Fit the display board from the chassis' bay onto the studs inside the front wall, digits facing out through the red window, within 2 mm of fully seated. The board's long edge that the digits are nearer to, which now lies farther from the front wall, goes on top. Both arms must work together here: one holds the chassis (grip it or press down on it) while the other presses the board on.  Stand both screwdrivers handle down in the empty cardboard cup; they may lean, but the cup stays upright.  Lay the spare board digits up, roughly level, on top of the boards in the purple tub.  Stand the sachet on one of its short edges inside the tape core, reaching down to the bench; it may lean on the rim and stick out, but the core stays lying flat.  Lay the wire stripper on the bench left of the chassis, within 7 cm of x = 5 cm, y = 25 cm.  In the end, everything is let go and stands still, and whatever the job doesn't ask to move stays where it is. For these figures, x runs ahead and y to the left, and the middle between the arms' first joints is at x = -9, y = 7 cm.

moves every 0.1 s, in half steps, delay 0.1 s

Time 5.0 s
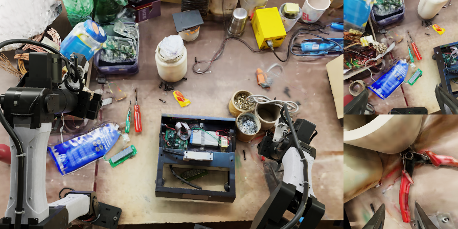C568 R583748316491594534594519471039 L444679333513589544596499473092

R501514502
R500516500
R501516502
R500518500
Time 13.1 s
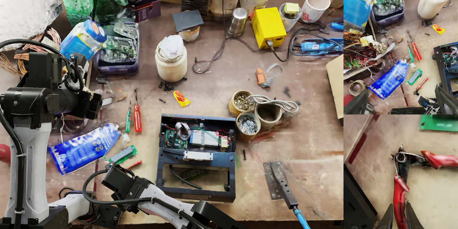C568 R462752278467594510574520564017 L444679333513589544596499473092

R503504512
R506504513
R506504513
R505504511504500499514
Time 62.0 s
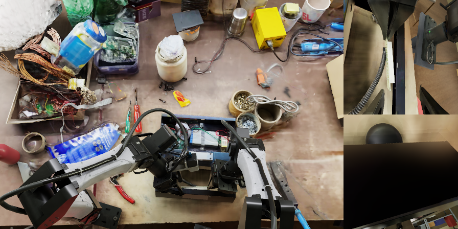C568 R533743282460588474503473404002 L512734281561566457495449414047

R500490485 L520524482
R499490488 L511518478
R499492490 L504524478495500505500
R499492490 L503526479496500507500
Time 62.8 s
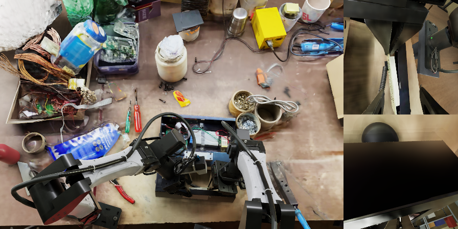C568 R533742281460588475503474403002 L518737279562565456492450414047

R500494492 L499528480496500509500
R500498494 L497532480496498509500
L493526483496498509500
L488522487496498509500
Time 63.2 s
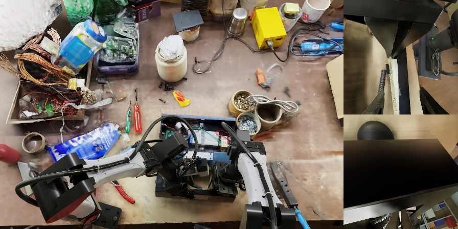C568 R533741280460588475503474403002 L519738278562564456492449414047

L486520487498498509500
L486518487498500509500
L487518489498500509500
L489516489498500509500
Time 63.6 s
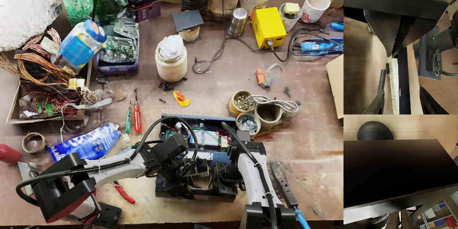C568 R533741280460588475503474403002 L519739278562565456493449414047

L489516489498500509500
L489516489498500509500
L489516489498500509500
L489516489498500507500
L490514492498500507500
L492512494
L495508495
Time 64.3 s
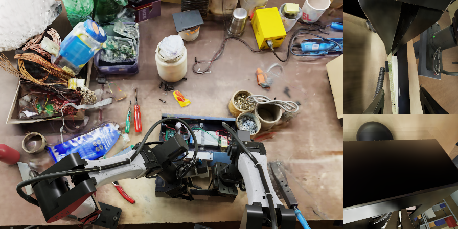C568 R533741280460588475503474403002 L518740277561566455493448415047

L495506495
L495504495
L495504495
L495504495
L495504495
L495504495
L497504497
L497504497
hold
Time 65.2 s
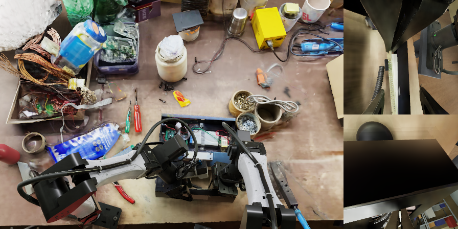C568 R533741280460588475503474403002 L517741276560567455494448415047

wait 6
L501498502502500499495
L501498502502500499495
L500498500502500499495
L500498500499500498495
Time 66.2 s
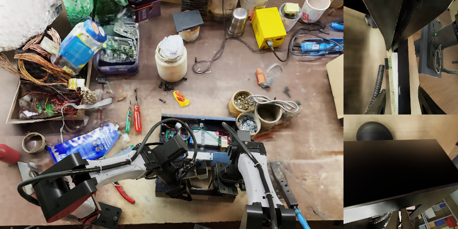C568 R533741280460588475503474403002 L517741276559567455495448415041

L500498500499500498495
L502496501499500498495
L502494501501500498495
L502494501501500498495
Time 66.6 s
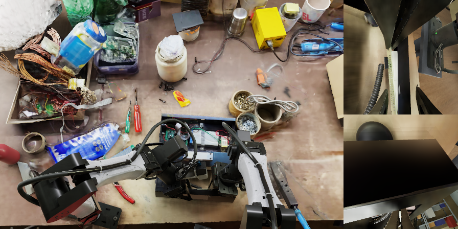C568 R533741280460588475503474403002 L517741276559567455495448415034

L503494503501500498495
L503494503501500498495
L502494501501500498495
L504494501499500496495
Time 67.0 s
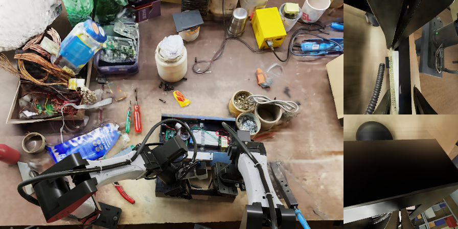C568 R533741280460588475503474403002 L517742276559568456495449414028

L504492499499502496495
L504492499499502496495
L503492497497502497495
L503492497497502497495
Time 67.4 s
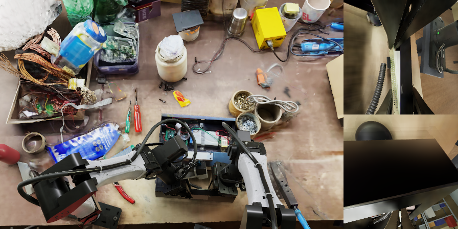C568 R533741280460588475503474404002 L517742277559568457496449414024

L503492497497502497495
L503492497497502497509
L504492499
L504492499
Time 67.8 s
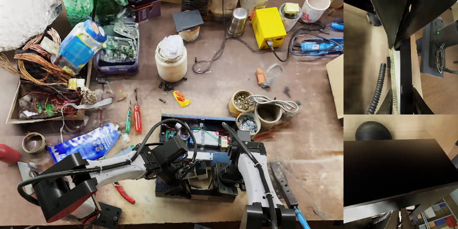C568 R533741280460588475503474404002 L517742277559568457495449414024

L503492497
L503492497
L503492497
L503492497
L503492497
L503492497
L503492497
L503492497
L503492497
L503492497
L505492497
L505492495
L505492497
L503492497
L503492497
L503492497
L503492497
L505492497
L505492495
L505492497
L503492497
L503492497
R501502504499500498514 L505492497
R503502505499500498507 L505492497
R511486511 L505492497499502496514
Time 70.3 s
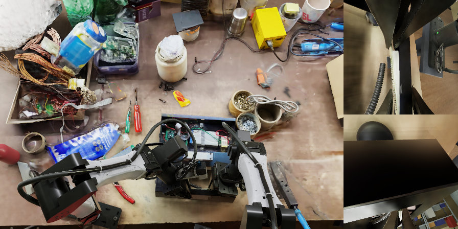C568 R533741280460588476503475403008 L517741276559567455495447415027

R518468514 L506494500
R534458520504502493500 L505496505503500497495
R547456523511502487500 L505500509506498498495
R566464522519502472500 L505500509506498498495
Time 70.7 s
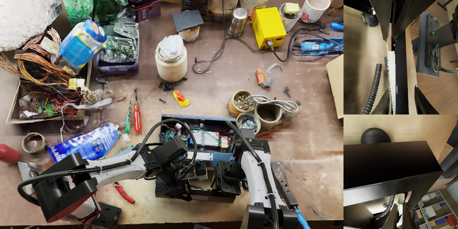C568 R537738280461588473500471404006 L517741275559566454494446416029

R576466521526502464500 L504498507506498498495
R563472518522500467500 L505500509506498498495
R560482517519502470494 L504498507
R556488516517502471494 L503498505
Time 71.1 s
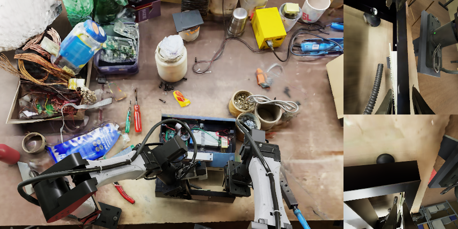C568 R545735280474595481495479402000 L517741276559566454494447415026

R551490513516502473500 L503498505
R536500509511500480500 L503498505
R524512504507500488500 L505498505
R515516502503500495500 L505498505
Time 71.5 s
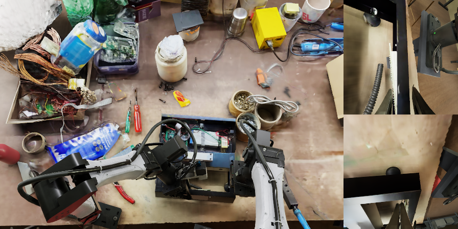C568 R550735281484598487493486401000 L517741276559566454494447415026

R509510504 L503498505
R507508504 L503498505
R505512505 L503498505
R505516503 L505498505
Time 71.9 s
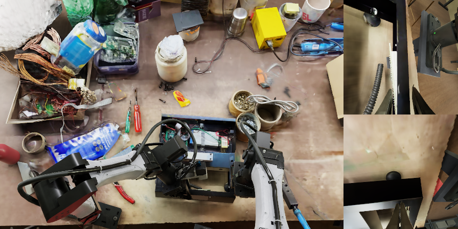C568 R551737281485598488493487401000 L517741276559566454494447415026

R505520503 L505498505
R505520503 L503498505
R505518503 L503498505
R505518503 L503498505
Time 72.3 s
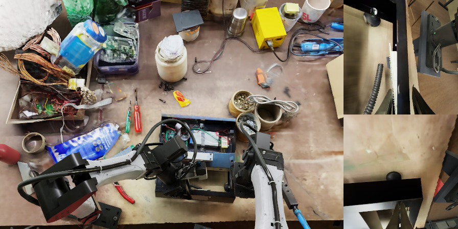C568 R551737281485598489493488401000 L517741276559566454494447415026

R505518503 L505498505
R505518503 L505498505
R505518503 L505498505
R505518503 L503498505
R505518503 L503498505
R505518503 L503498505
R505518503 L503498505
R505518503 L503498505
R505518503 L503498505
R505518503 L503498505
R505518503 L503498505
R505518503 L503498503
R505518503 L503498503
R505518503
R505518503
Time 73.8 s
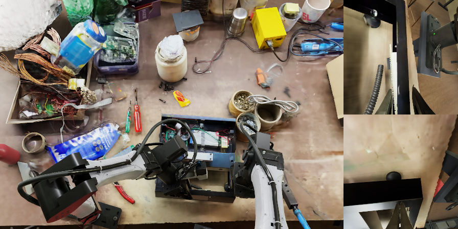C568 R551737281485598489493488401000 L517741276560566454494447415025

R505518503
R505518503 L501500502502500501494
R505518503 L501500502502500501494
R505518503 L501498502502500499487
R505518503 L501496502500500500488
R505518503 L501498502500498500489
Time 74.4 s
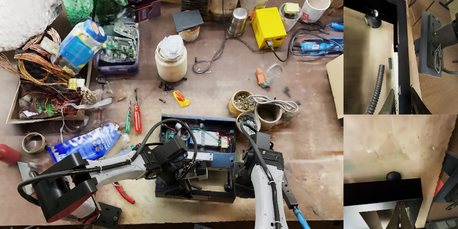C568 R551737281485598489493488401000 L517741276560566455492449414018

R505518503 L501498502499496502490
R505518503 L501498502499496502494
R505518503 L501498502499496502494
R505518503 L501498502499496502494
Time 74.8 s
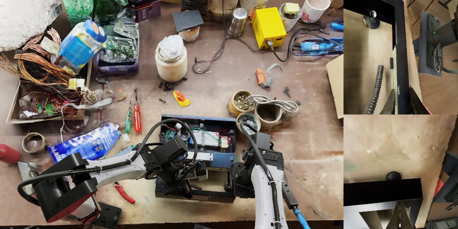C568 R551737281485598489493488401000 L517741276560566455492449414018

R505518503 L501498504499496502504
R505518503
R505518503
R505518503
R505518503
R505518503
R505518503
R505518503
R505518503
R505518503
R505518503
R505518503 L502498501499496502523
R505518503 L502498501499496502523
R505518503 L501500502502500499514
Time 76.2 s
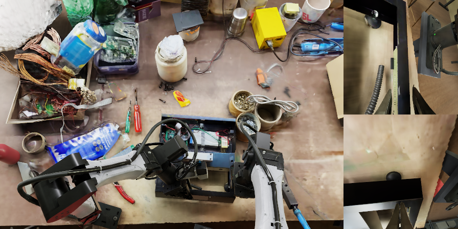C568 R551737281485598489493488401000 L518740276560566455497446416039

R505518503 L498502501505504497500
R505518503 L498502501507506496500
R505518503 L498502501509508495500
R505518503 L498504501509508494500
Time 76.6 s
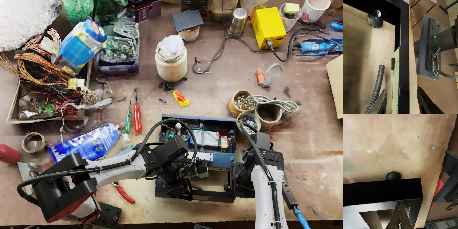C568 R551737281485598489493488401000 L518740276560566455499445417040

R505518503 L498502501509508494500
R505498503 L486490510509508494500
R505476503 L472476520509508494500
R509456504502500499500 L467462530512510491500
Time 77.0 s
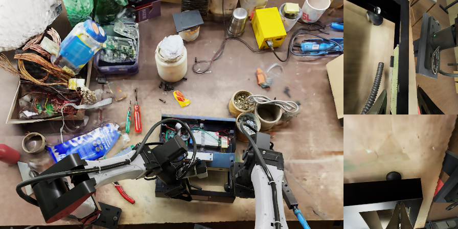C568 R551737281485598488493487401000 L515739276558567454502443418040

R516438512508498498500 L470454535515512486500
R539432529529492501500 L474448542515504494500
R558434532542488503500 L474442548515492502500
R546448525536486505500 L486458541516494500500
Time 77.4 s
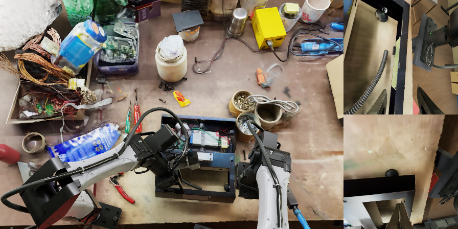C568 R556730280484599493492492401000 L509730282558569456507442419040

R542450524538480504500 L484464550518488506500
R547448527544476503500 L474472559512480515500
R540450527540480502500 L477480554512482513500
R543446528543476497500 L475478562514480515500
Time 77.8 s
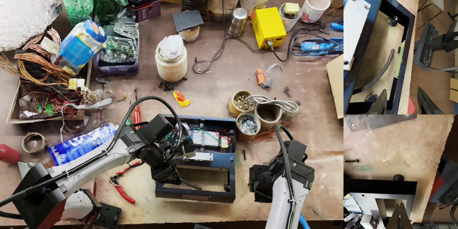C568 R564725280482598507497506400000 L507723289558573465520445419040

R549442530548474493500 L466482567511476520500
R541448528542478493500 L472488559512482515500
R544444532546476488500 L471494568513480517495
R552440532547474483500 L463500572508476523495
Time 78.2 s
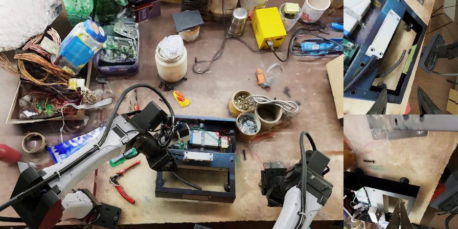C568 R570722281482596521504522402000 L503718297556578473536448423038

R545444529541478485500 L469506564509482518500
R548440531542476480500 L467516569508480521500
R552438532545476476500 L459522573505476526500
R545442529539480477500 L465522563506482521500
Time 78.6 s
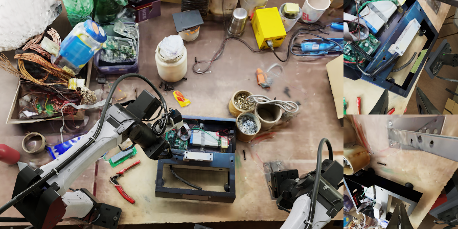C568 R578718282486593535512537408000 L498716307552584482553452431036

R545438527538478473500 L464526566506480523495
R552436525541478468500 L459530571505476526495
R546440525536482472500 L463530564506482521500
R544438524535480470500 L459536565504478524500
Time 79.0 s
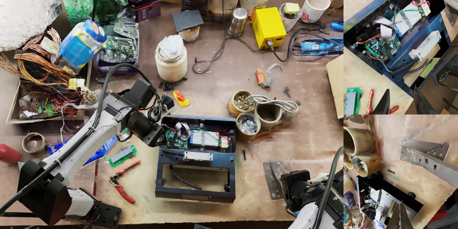C568 R585714284494587548524548416000 L493717318546588491569458441031

R550434524536478465500 L455538570503476526500
R543438522531482469500 L463534562504480524500
R543434522532482465500 L459540563503478526495
R549430522532482458500 L454542568503476526495
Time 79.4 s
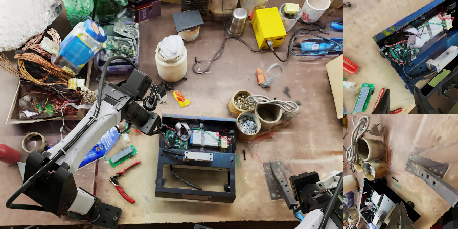C568 R591710285500582557534553423000 L489720325539592496580464451029

R540438518528484466500 L458540561502480524500
R538440517524482465500 L457544563503478526500
R544438519525482460500 L455546572503476526500
R540442516521486463500 L459540563504480524500
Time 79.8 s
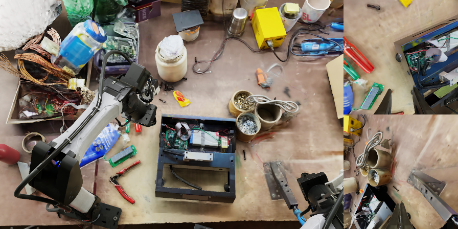C568 R599706286511575565548554430000 L485724335531595501590471466027

R537442513521486461500 L455546564505478526500
R541438514522484457500 L455548570505474526500
R532448510518486466500 L459544563504480524500
R512466507511488480500 L452550562501476527500
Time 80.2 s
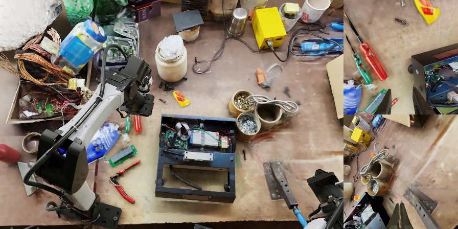C568 R606700287521567571560548436000 L480728344522597506596479481027

R500474508508490490500 L450550567501474529500
R500474508508492492500 L456544559502480524500
R500474508508494492500 L453546556502480524500
R500474508509494494500 L456542553502482524500
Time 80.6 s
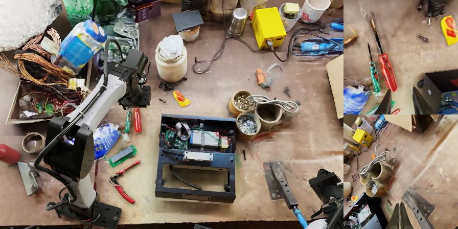C568 R606700287521567572562547438000 L476732352513599508599487497027

R500476508509496494500 L457542555502482524500
R500476508509496494500 L460542544502488522500
R500476508509496494500 L465544530501494518500
R500478506507496496500 L471544524500498516500
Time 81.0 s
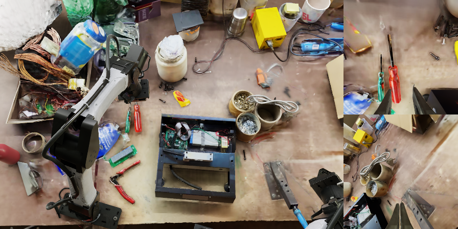C568 R606700287522566572563547438000 L473736359506599510599493509027

R500478506507496496500 L475544521500502515500
R500478506507496496500 L476544517500504515500
R500478506507496496500 L476542517499504513500
R500478506507496496500 L474540513499504513500
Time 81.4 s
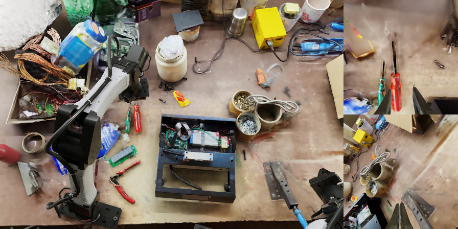C568 R606700287521566572563547438000 L472738361504599511599495511027

R500478506507496496500 L474544513497504513500
R501480504505496495500 L476542511497506513500
R501482504505498495500 L477538506497508513500
R503482503503498495500 L479532506497508513500
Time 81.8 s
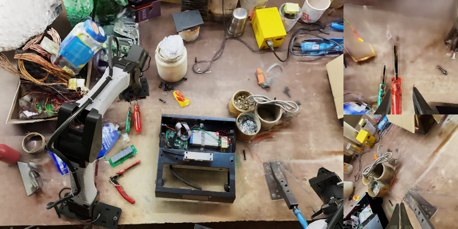C568 R605699288520565573564548440000 L472741362503599511599495513027

R503484503 L478530504497508511500
R505484503 L478530504497510511500
R505484503 L478528504497510511500
R505484503 L480528503497510511500
R505484503 L480528503497510511500
R505484503 L480528503497510511500
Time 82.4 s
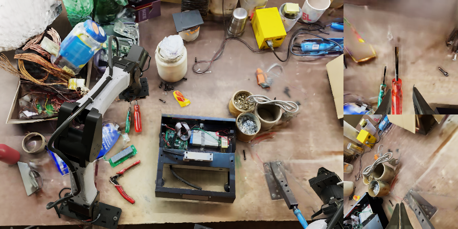C568 R606698288520564574564548440000 L471741362503599511599496514027

R504486501 L480528503497510511500
R502492501 L480528503497510511500
L482524503499510511500
L488514503500508506500
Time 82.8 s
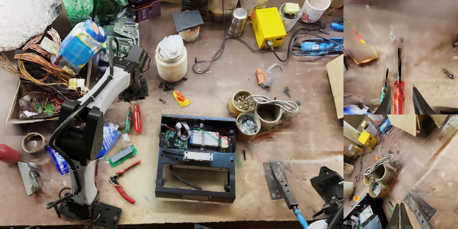C568 R606697288521563574565548441000 L470743363500599510599499512027

L494508500499506504500
L495506497
L495506497
L497506497
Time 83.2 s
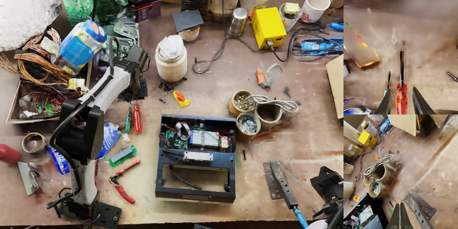C568 R606697288521563574565548441000 L469744363499599511599500511027

L497506497
L497506497
L497506497
L497506497
L497506497
L497506497
L497504497
L499504496
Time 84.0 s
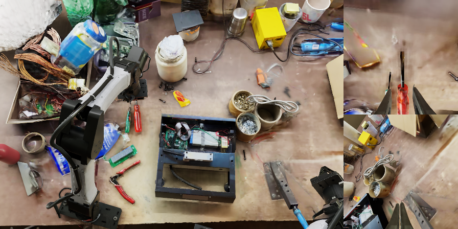C568 R606697288521563574565548441000 L469744363499599511599500510027

L499502496
L499502496
L502506499500502500494
L505512503500502500494
L505512503
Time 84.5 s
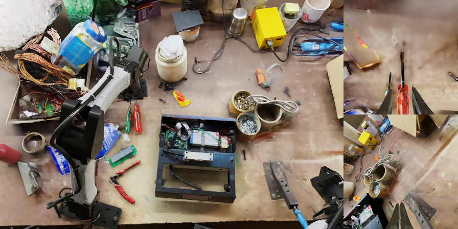C568 R606697288521563574565548441000 L469744364499599511600500510022

L504516499
L504516501
L504512499
L501516496
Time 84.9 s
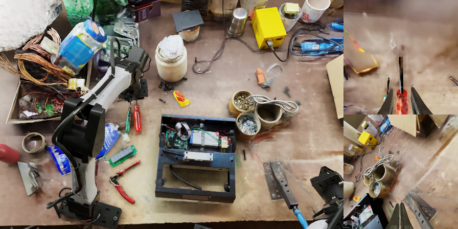C568 R606697288521563574565548441000 L470746365499599512600500509022

L500520494
L500520492
L499524488494502502500
L499526488
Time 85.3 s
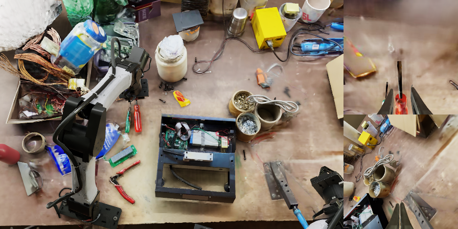C568 R606697288521563574565548441000 L470748366499599512600500509022

L499526488
L498526486
L498526486
L498522486
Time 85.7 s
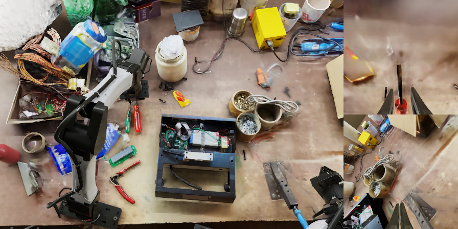C568 R606697288521563574565548441000 L470750366499599512600500508022

L498524486
L499524488
L498526486
L498528486
